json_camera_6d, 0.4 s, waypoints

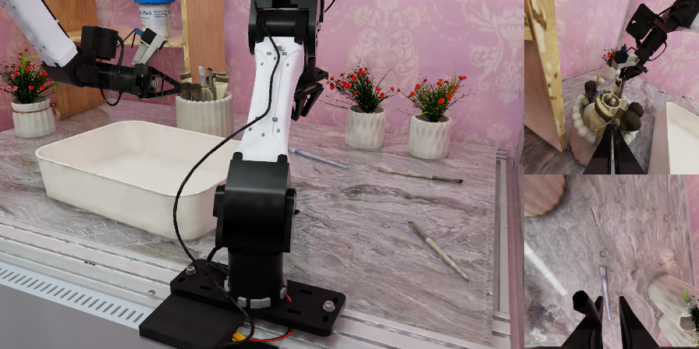R 78 -130 1054, 0 78 62, 75 -41 52, 22. L -183 -189 1085, 99 14 8, 7 9 -99, 4. Camera 378, 0 -92 -39
{"right": {"position": [0.078, -0.130, 1.054], "rotation": [-0.663, -0.463, 0.588, 0.748, -0.412, 0.520], "gripper": 0.022}, "left": {"position": [-0.183, -0.189, 1.085], "rotation": [0.149, -0.986, -0.079, 0.067, 0.090, -0.994], "gripper": 0.004}}

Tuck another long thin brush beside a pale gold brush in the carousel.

{"right": {"position": [0.079, -0.087, 1.058], "rotation": [-0.722, -0.363, 0.590, 0.692, -0.340, 0.637], "gripper": 0.022}, "left": {"position": [-0.184, -0.175, 1.089], "rotation": [0.173, -0.984, -0.036, 0.074, 0.049, -0.996], "gripper": 0.005}}
